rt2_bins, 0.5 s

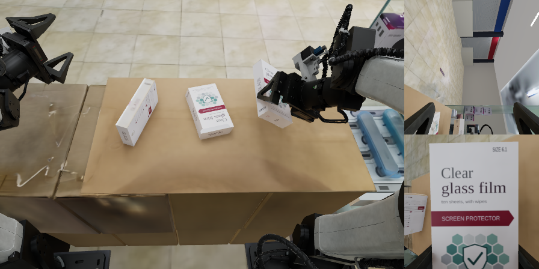R 329 -230 109, 49 44 -75, -5 -85 -53, 82. L 447 255 195, 86 -52 0, -1 -1 100, 93. Camera -52 -20 558, 55 -6 -84, -5 -100 4

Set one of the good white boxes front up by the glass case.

0 120 91 113 80 130 129 40 128 128 128 127 130 128 1
